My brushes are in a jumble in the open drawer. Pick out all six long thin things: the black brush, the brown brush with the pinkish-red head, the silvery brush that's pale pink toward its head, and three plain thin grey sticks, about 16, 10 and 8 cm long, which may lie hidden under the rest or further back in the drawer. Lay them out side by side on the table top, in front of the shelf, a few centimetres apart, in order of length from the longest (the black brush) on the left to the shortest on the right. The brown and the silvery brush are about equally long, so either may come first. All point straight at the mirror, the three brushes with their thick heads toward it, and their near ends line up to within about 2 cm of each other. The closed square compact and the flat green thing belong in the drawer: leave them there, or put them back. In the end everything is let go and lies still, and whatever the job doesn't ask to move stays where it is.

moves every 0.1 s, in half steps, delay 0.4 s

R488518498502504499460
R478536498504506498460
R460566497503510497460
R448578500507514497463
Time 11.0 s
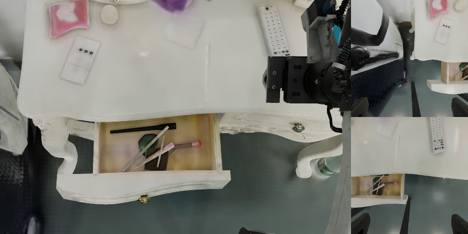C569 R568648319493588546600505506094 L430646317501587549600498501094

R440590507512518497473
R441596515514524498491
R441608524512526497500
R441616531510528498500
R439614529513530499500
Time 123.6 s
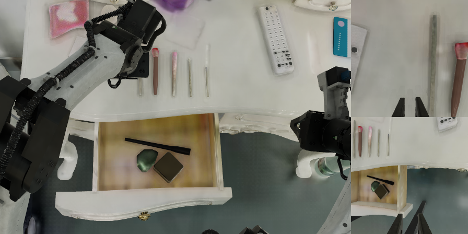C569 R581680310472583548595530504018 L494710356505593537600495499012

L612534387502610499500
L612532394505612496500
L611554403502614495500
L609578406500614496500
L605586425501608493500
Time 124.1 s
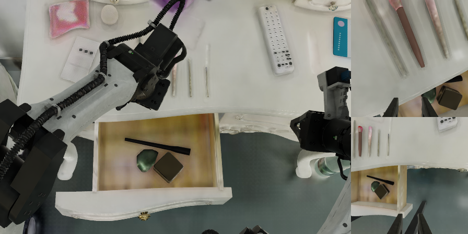C569 R581680310472583548595530504018 L508708338515595529588500453026

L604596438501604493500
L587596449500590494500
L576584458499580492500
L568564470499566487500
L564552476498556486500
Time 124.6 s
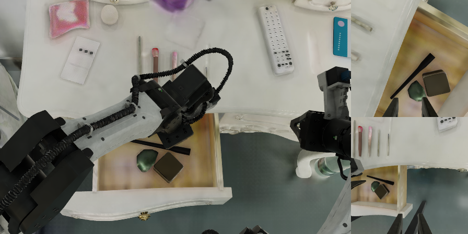C569 R581680310472583548595530504018 L527718323527595515543502410026

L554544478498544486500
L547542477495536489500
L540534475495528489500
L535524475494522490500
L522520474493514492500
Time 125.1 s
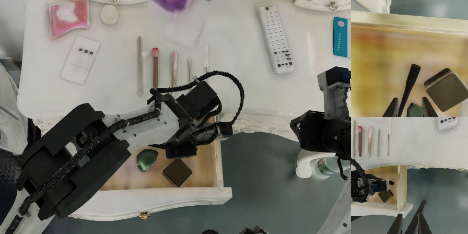C569 R581680310472583548595530504018 L535732318529596504507502400026

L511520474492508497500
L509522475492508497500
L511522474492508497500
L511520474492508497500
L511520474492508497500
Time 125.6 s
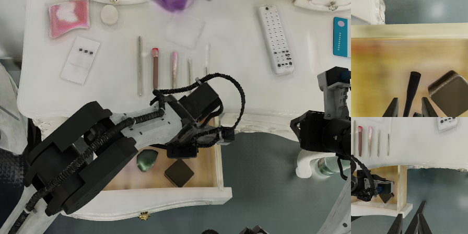C569 R581680310472583548595530504018 L537735318530595503499503400026

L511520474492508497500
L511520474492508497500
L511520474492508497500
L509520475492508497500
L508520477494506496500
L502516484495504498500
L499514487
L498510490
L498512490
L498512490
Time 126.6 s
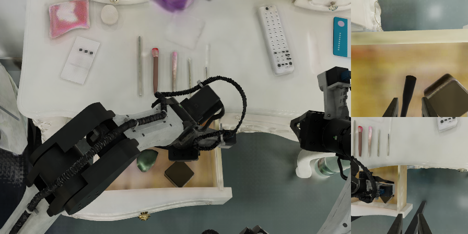C569 R581680310472583548595530504018 L538736316531595501497502400026

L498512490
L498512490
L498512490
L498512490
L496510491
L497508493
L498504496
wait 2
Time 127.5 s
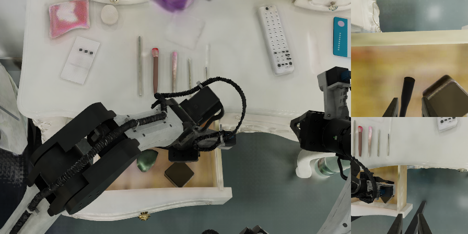C569 R581680310472583548595530504018 L538736316532595500497501400026

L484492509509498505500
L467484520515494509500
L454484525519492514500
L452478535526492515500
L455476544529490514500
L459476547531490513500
